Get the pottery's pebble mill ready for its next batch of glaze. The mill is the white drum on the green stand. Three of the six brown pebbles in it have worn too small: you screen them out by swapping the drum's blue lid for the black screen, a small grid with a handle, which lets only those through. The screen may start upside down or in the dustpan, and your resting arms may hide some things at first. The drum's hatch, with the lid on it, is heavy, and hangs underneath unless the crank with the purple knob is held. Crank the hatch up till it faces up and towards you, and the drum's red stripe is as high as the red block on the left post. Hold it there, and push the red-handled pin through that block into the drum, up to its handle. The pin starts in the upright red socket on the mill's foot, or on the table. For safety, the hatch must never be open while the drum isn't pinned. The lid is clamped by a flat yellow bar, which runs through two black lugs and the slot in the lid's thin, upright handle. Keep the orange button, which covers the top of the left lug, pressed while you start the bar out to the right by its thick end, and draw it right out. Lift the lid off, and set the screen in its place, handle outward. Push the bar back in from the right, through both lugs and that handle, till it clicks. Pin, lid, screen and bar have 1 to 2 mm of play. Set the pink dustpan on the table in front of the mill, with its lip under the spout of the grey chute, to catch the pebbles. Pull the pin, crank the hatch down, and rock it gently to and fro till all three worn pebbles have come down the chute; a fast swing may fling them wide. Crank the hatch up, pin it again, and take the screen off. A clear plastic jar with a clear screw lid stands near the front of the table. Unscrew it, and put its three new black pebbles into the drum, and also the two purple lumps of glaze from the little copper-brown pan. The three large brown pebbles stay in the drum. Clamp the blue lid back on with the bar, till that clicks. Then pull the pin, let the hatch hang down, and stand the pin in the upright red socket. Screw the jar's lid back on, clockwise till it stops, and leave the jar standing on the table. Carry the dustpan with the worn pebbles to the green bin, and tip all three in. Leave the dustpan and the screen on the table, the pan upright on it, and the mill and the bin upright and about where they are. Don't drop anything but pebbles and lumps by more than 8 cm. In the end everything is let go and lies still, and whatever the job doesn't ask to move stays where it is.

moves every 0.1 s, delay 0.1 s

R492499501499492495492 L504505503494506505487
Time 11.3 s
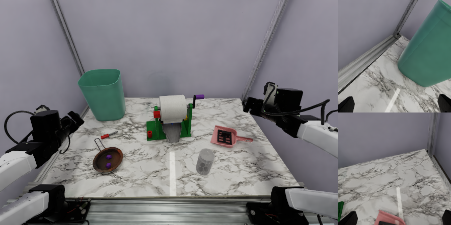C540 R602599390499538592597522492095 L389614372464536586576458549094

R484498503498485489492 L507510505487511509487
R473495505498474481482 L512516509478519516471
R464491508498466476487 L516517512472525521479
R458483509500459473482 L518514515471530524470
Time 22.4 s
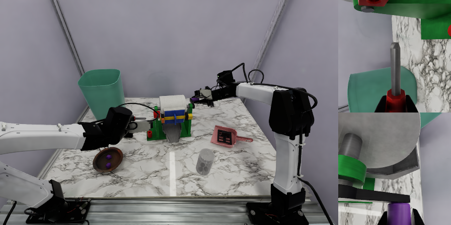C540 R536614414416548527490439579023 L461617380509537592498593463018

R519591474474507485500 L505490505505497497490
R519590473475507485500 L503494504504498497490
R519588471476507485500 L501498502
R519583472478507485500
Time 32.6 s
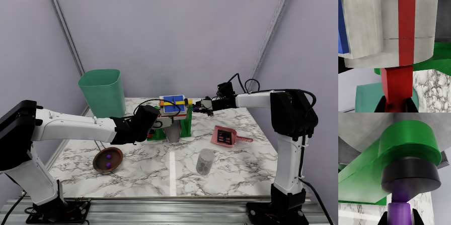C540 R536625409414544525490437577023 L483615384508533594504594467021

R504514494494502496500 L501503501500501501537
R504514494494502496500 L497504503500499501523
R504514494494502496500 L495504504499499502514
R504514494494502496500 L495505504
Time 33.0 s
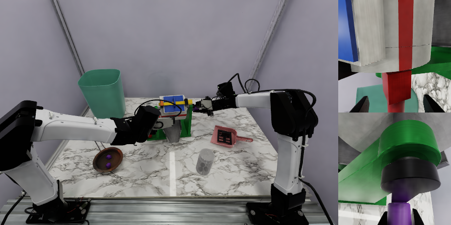C540 R536625409414544525490437577023 L484615384510532594504594467060

R504514494494502496500 L496505503
R504514494494502496500 L497504502
R504514495494502496517 L496504502
R504513495494502496517 L497504502
R504512495494502497513 L498503501
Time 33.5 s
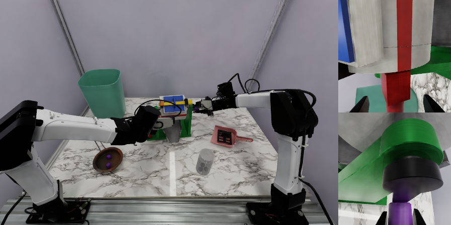C540 R537625408414545525490438578032 L484615384509533594504594467060

R503509497496502498500 L499502500
R501506498
R501504498
R500503498499500500522 L499498493
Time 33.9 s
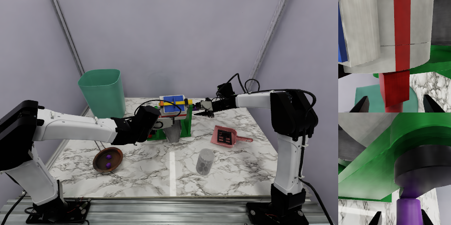C540 R537627408416548525489440580039 L484616384509533594503594467060

R500503498499500500522 L499494487500500499500
R500501499499500500514 L498490477
L497484469
R503493501501500502500 L499466466497505491485
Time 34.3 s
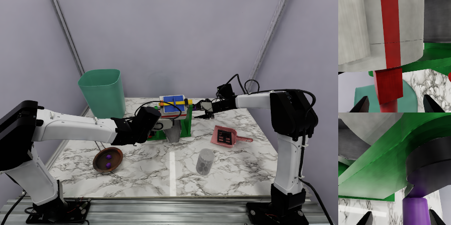C540 R538628407416549524489442581060 L484616382509535593501594465060

R507487501502499502500 L498453468492511486485
R513482499503499503500 L500440480486518480467
R518476497504498503500 L508431488481525475476
R525465488505498504500 L515436495477529473470
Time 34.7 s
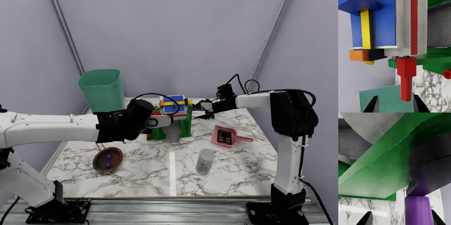C540 R539629407416550524489443581060 L485602374524538589508591459030

R529456477505498504500 L521449494473534473484
R521448455504497503500 L535483491472536476485
R512443441504497503500 L545507489473537477500
R497438438503497503500 L548527488476532482500
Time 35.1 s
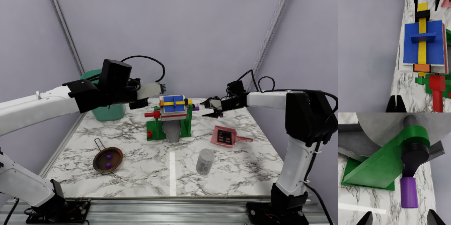C540 R547619400417549527491441580060 L489582378555541573519579441000

R486437444502498502500 L545529489480527484500
R473443463 L531509489488518486500
R468454478496500500500 L520494490495511488500
R474465495496502500500 L512488492498507491500
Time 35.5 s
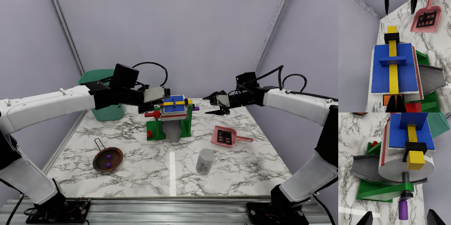C540 R543600384415545526489436576060 L499593376573548550511563423000

R479468503497504500500 L508490494499504493500
R489482505497504500500 L506492496499503494500
R494491505497503500500 L505492497500502494500
R498496506498502500500 L503494498500501496500
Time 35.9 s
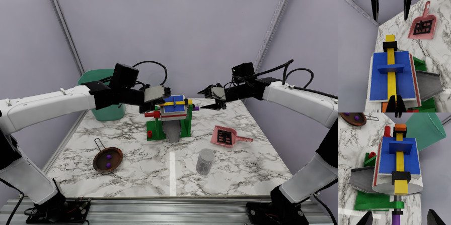C540 R537591382415546526490437577060 L501591375576545546510562422000

R498497506 L501496499
R498495507 L500500498
R497495507 L499501499
R498495506 L498502499
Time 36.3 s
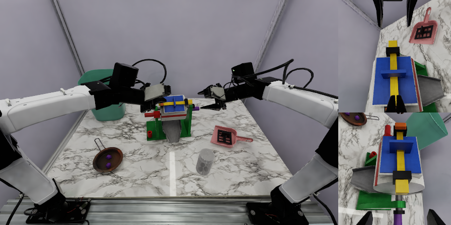C540 R537591382416547526490439578060 L502589375578543546512562422000

R498497504 L498502499
R499498502 L498502499
R499498501
hold
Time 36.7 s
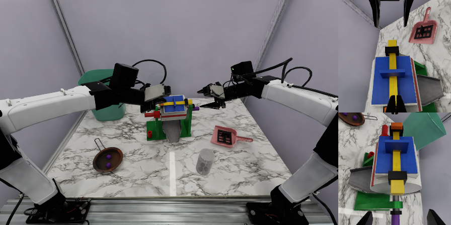C540 R537591383416547526491439578060 L502590375578543545512561422000

hold
hold
hold
hold
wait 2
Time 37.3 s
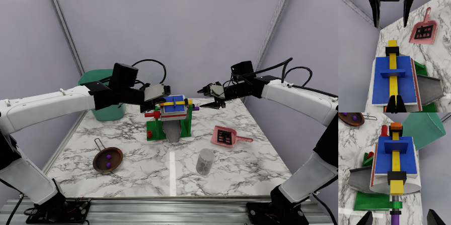C540 R536590383415546527491439578060 L502589375578543546512562422000

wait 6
R494503502500500500500 L499508506499499500500
R487507504499501499500 L498514513499497500500
R483509506 L498518516499497499500
R483510507 L500517518
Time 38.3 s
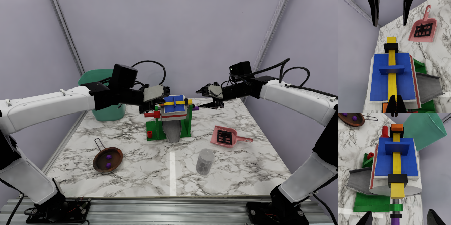C540 R534592383416547526490439578060 L501591375577544546512561422000

R487507508 L501519517499497500500
R489505508 L501522515498497502500
R489504508 L500526512496497504500
R489504507 L497530512495496505500
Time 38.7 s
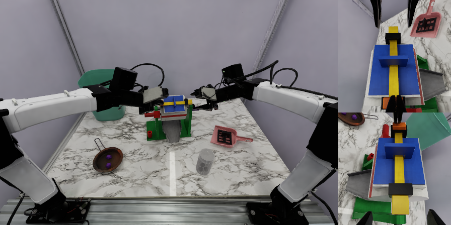C540 R529595385416548525490440579060 L499595378576544548514561422000

R493502506 L495536513494494507500
R497500504 L492542514493493509500
R500498503501501501479 L493540512493494508500
R500497502501501501479 L493540512493494508500
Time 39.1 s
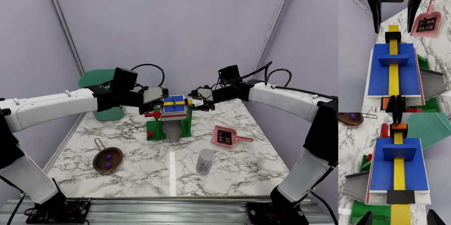C540 R527596386416548526490440579057 L499595379576545548514560422000

R500498502500501501486 L493540512493494508500
R501499502 L493540512493494509500
R501499501 L493540512493494509500
L493540512493494509500
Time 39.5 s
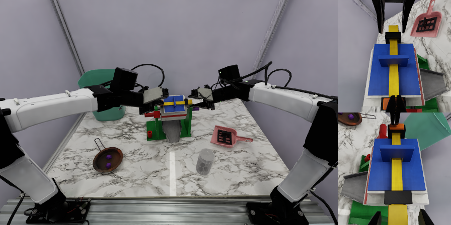C540 R527596386416547526491439579040 L499595379576544548514560422000

R501500501500500500480 L493540512493494509500
R501500500500500500480 L493540512493494509500
R501500500500500500487 L493540512493494509500
L493540512493494509500
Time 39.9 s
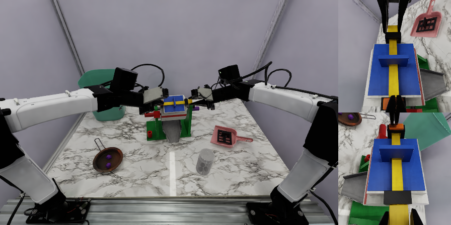C540 R527596386416547526491440579021 L499595379576544548514560422000

L493540512493494509500
L493540512493494509500
R501500500501500500480 L493540512493494509500
R500500500500500500480 L493540512493494509500
R500500500500500500481 L493540512493494509500
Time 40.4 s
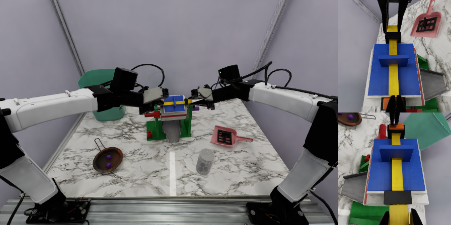C540 R527596386416547526491440579020 L499595379576544548514560422000

R500500500500500500481 L493540512493494509500
R500500500500500500481 L493540512493494509500
L493540512493494509500
L493540512493494509500
R507500501 L493540512493494509500
R513500502 L493540512493494509500
R517500502 L493540512493494509500
R521500502 L493540512493494509500
R518500501 L493540512492494509500
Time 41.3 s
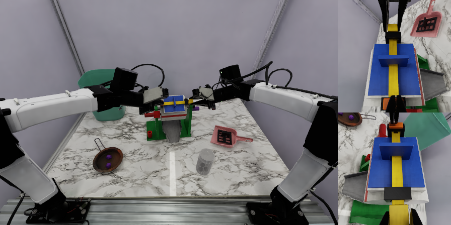C540 R528596386415547526491440580020 L499595379576544548514561422000

R513500500 L493540512492494509500
R511500500 L493540512492494509500
R510500500 L493540512492494509500
R509500500 L493540512492494509500
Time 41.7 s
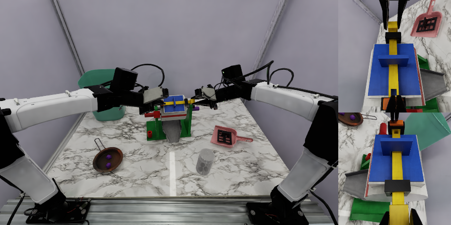C540 R530596387415547525490440580020 L499595379576544548514561422000

R509500499 L493540512493494509500
R508500499 L493540512492494509500
R507500499 L493540512492494509500
R503501499 L493540512492494509500
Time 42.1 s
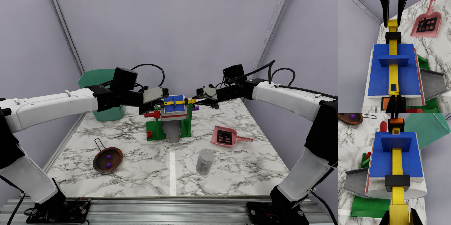C540 R532596387415547525491440580020 L499595379576544548514561422000

L492540512492494509500
R498501499 L492540512493494509500
R498501499 L492540512493494509500
R498501499 L492540512492494509500
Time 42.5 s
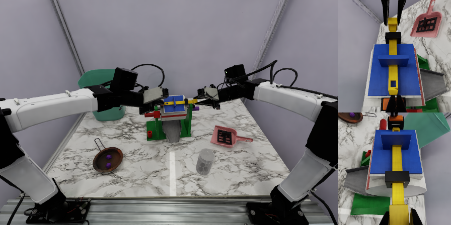C540 R533596387416547526491440579020 L499595379576544548514561422000

R498501499 L492540512492494509500
R498501499 L492540512493494509500
R498501499 L492540512493494509500
L492540512492494509500
L492540512492494509500
R513501502 L495528507494495507500
R527501504 L499516501496497505500
R540501505 L502503496497498502500
R550501506 L505490490499500500500
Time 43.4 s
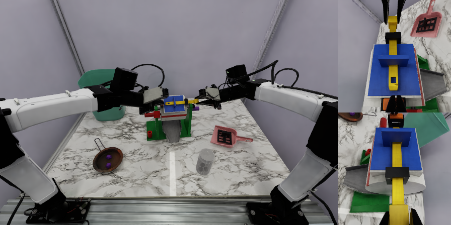C540 R536596388416547527491439579020 L500595379576544548514561422000

R552501505 L493484483504501499519
R552501505 L480479476510501498519
R550499505 L465487475514501499538
R549497504 L458492477518502500523
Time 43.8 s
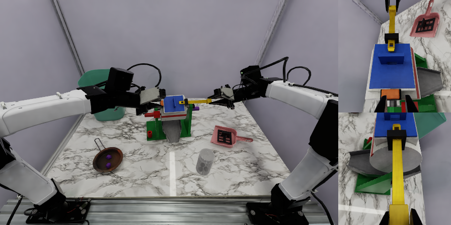C540 R552597390416547528492440579020 L495593374576543549514563423023

R541499520496501501490 L457508491525502500533
R534503535490505504490 L457525502530502500519
R518517551480510508490 L472539513530504500512
R507529559473515510490 L487540521531505500500
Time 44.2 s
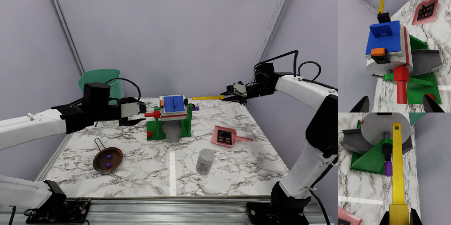C540 R567597399421550534496440580020 L479601369574537557512575435060

R501548553469520511490 L501522523529506498500
R501562547468524511490 L506512521526506496500
R501571540468526510490 L508494514521506495500
R501577538469527510490 L508484509516505495500
